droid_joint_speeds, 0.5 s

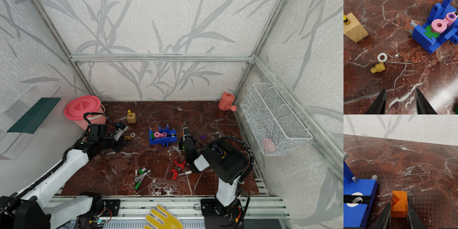R joints 33 109 26 60 25 7, 380 -142 49, 94 10 -33, 12 -99 4, 23. L joints -8 69 44 -26 17 21, 308 211 126, 55 -38 -75, -57 -82 0, 36. Camera -53 -57 797, 64 0 -77, 0 -100 0

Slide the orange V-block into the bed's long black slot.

[0.09, 0.14, 0.03, 0.11, 0.09, 0.02, 0.87, 0.00, 0.00, 0.00, 0.00, 0.00, 0.00, 0.61]
